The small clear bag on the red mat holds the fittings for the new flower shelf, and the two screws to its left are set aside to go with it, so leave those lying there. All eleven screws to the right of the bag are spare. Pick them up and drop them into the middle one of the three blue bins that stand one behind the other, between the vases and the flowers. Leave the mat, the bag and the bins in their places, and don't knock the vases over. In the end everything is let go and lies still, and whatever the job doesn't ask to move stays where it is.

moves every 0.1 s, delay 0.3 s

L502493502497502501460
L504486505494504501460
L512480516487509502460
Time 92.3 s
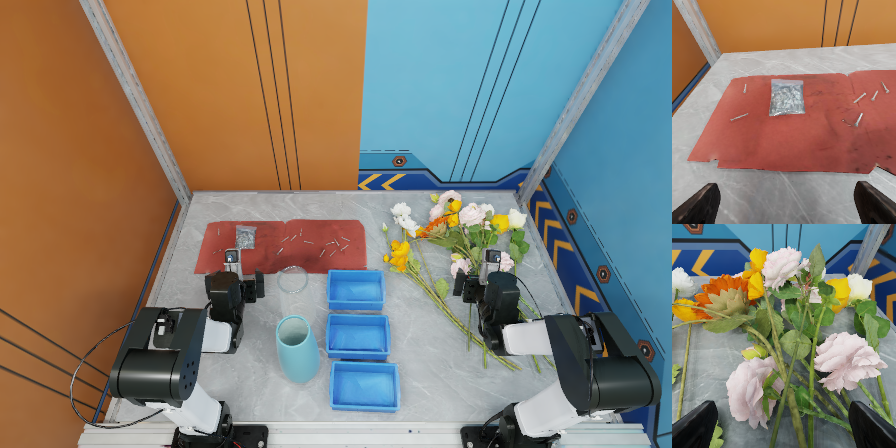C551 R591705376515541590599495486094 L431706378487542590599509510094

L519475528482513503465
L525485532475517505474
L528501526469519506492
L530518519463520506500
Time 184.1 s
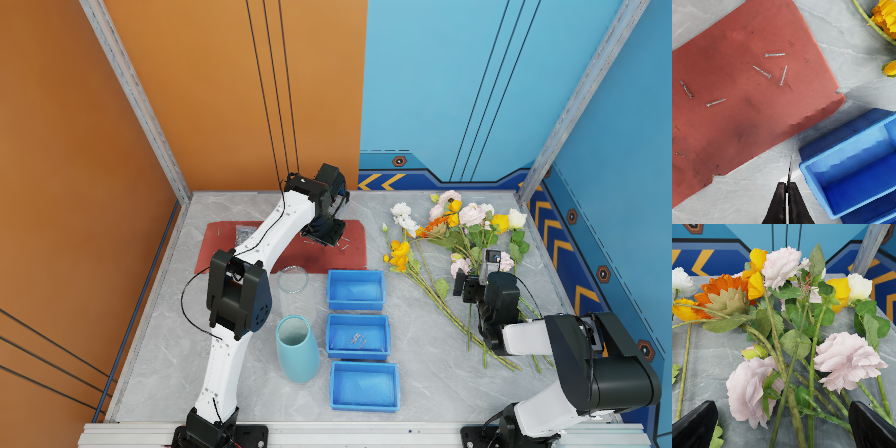C551 R591705376515541590599495486094 L494690388514597520586498448003

L528506424491495509500
L518516421491495509500
L498537427491495510500
L487552438492495509500
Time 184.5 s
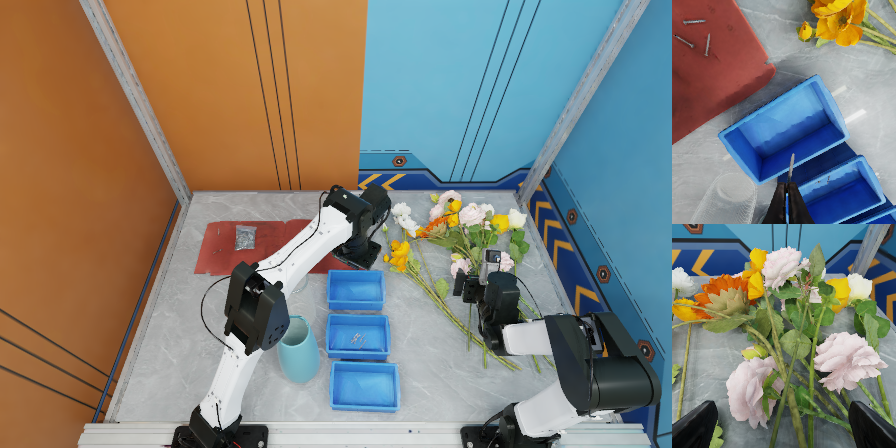C551 R591705376515541590599495486094 L514687364511599512585497447003

L485559461495495506500
L490560481497496504500
L499550495
L502542499
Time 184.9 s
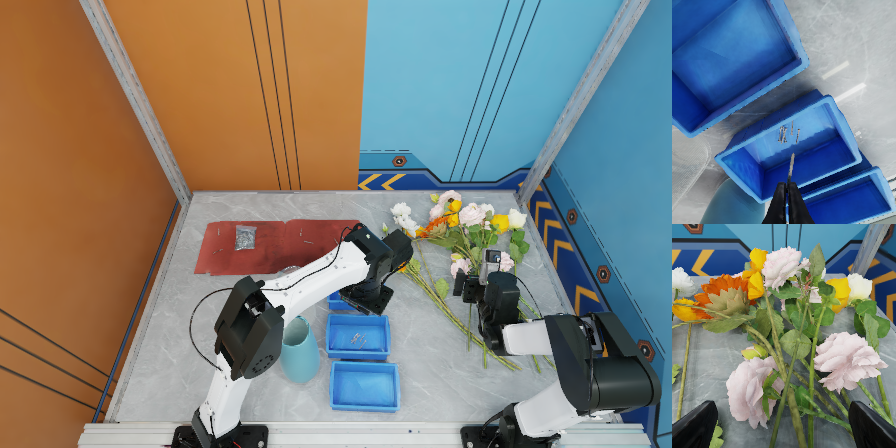C551 R591705376515541590599495486094 L512697341501600501585500447003

L502530500
L500522498
L499517497498499503500
L497516495497499504500
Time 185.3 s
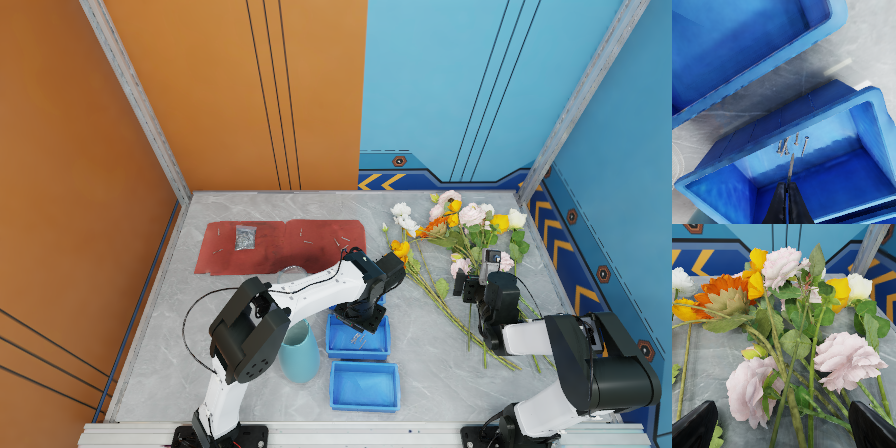C551 R591705376515541590599495486094 L510709339501600501586499449003

L494516494497499505500
L494516493497500505500
L494516493497500505500
L493516493497500506500
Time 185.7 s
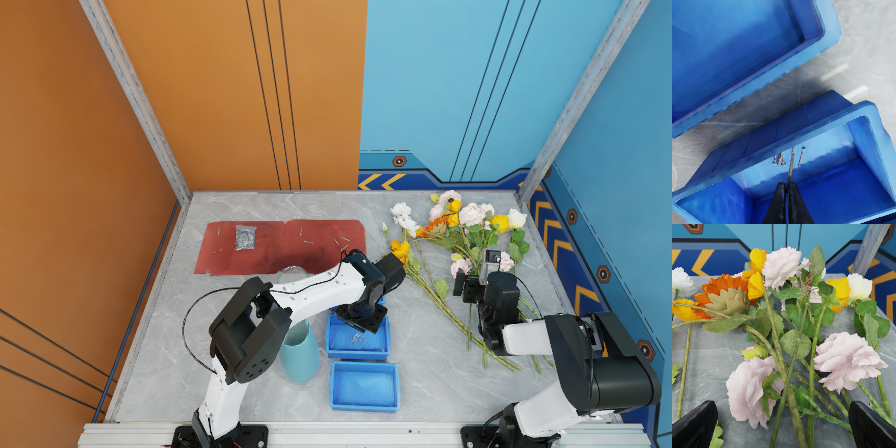C551 R591705376515541590599495486094 L511710340504600502586498449003

L493516492497500506500
L493516492497500506500
L492516493497499506500
L492516493497499506500
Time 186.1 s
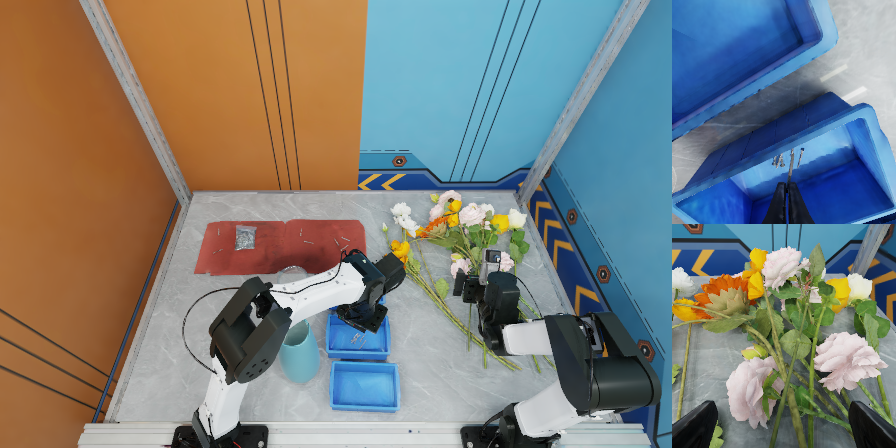C551 R591705376515541590599495486094 L512710340504600502586498449003

L492516493497499506500
L492516493497500506500
L492516493497500506500
L492516493497500506500
L492516493497500506500
L492516493497500506500
L493515494497499506500
L494513496497499505500
L495510497498500504500
L497506498
L497505498
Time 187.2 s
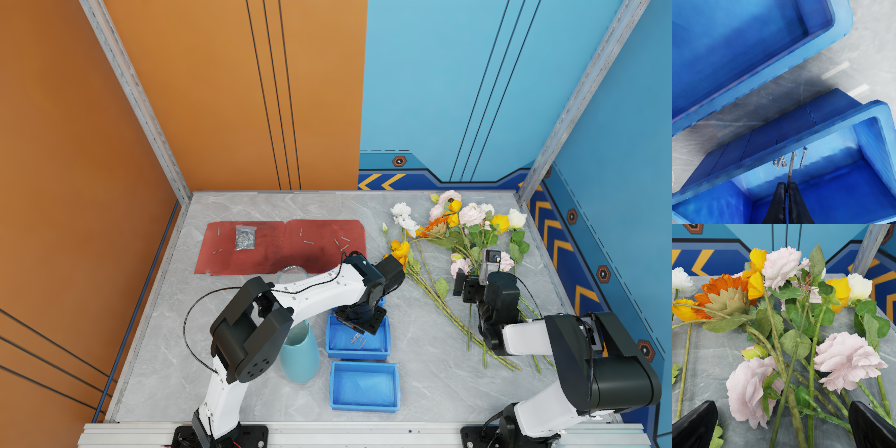C551 R591705376515541590599495486094 L511712339502600501587499450003

L497505498
L497505498
L497505498499500502517
L497505498499500502517
L497505498499500502511
L497505498
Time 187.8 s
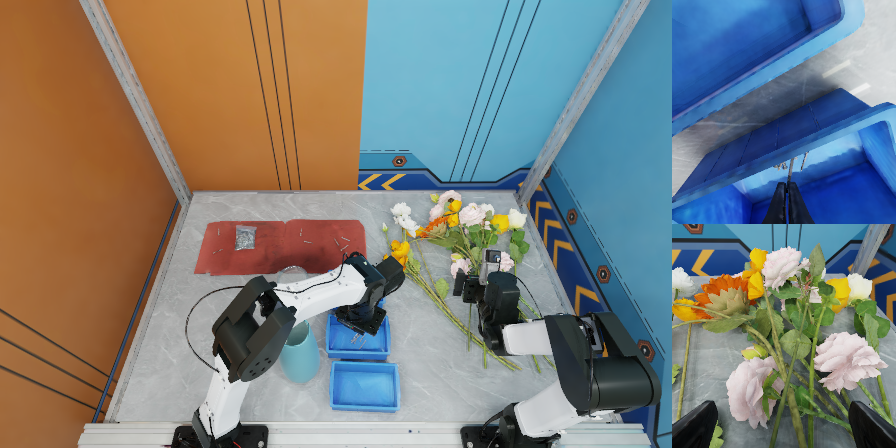C551 R591705376515541590599495486094 L511713339502600500587499450006

L497504499
L498504499
L500490501501499501500
L500476502503498500500
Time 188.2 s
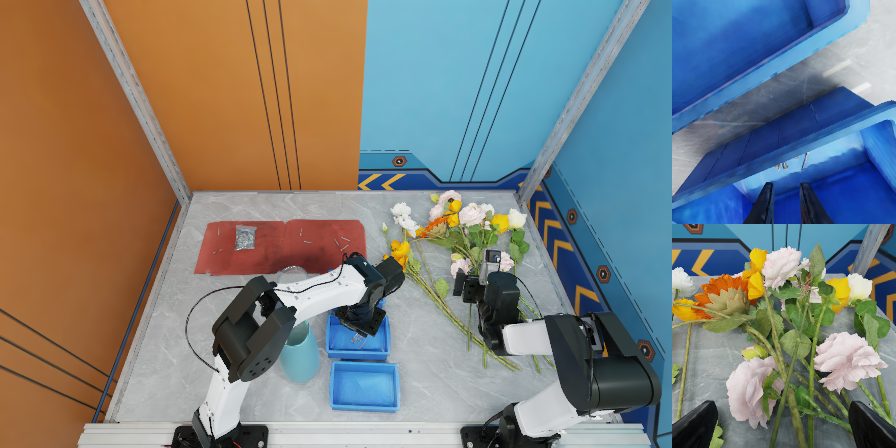C551 R591705376515541590599495486094 L510713339501600500587499450019

L505454513506496499500
L512435525510494497500
L514434546513492495500
L508447559513491497500
L492476569510490500500
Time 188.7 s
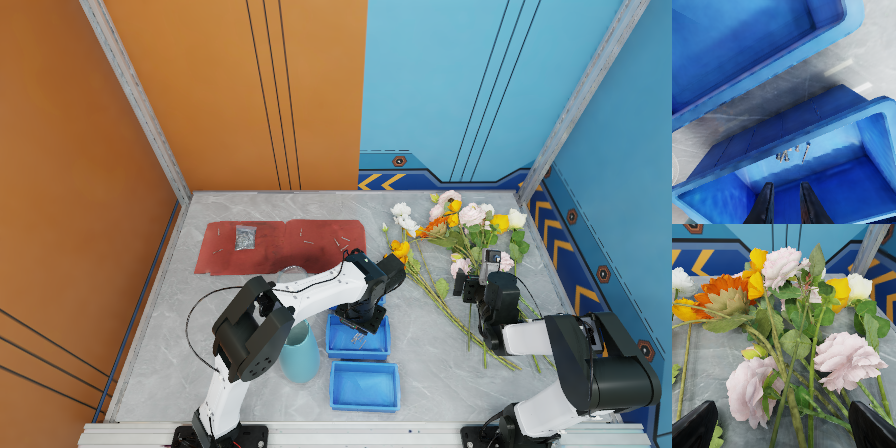C551 R591705376515541590599495486094 L513705342502600503588500452019

L480496576508490502500
L470506575508492502500
L469504575510494500500
L466503573512495498500
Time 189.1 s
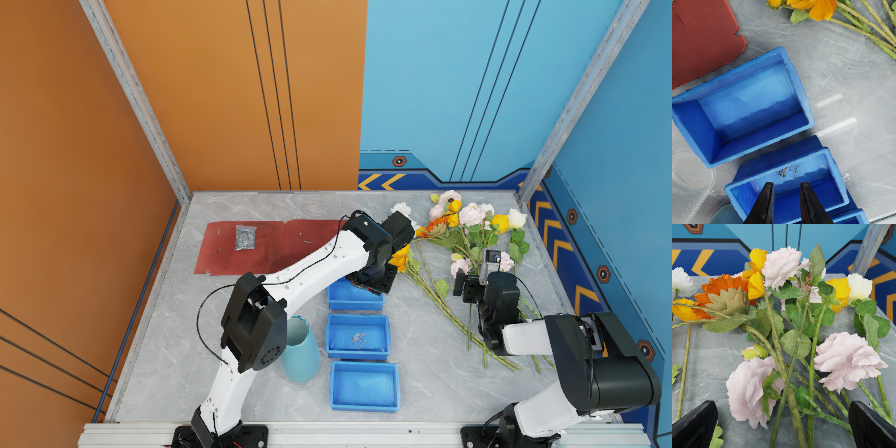C551 R591705376515541590599495486094 L517691359509598516592499460019

L465502575514495496500
L461504574515495496500
L458506574515495496500
L455509571516496496500
